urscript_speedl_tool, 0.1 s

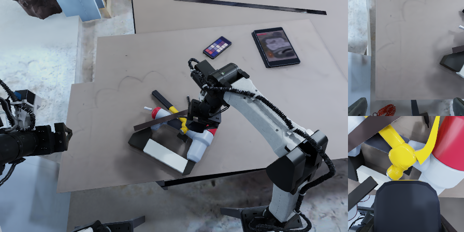R 66 627 253, -31 94 -18, 94 28 -18, 60. L -338 475 166, -4 87 49, 100 0 9, 94. Camera 791, -2 91 42, 100 2 0

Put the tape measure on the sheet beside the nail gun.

speedl(in_tool([0.001, 0.000, 0.005, 0.00, 0.00, 0.00]), a=5) # right
rq_move(203) # right
speedl(in_tool([0.000, 0.000, 0.000, 0.00, 0.00, 0.00]), a=5) # left
rq_move(0) # left
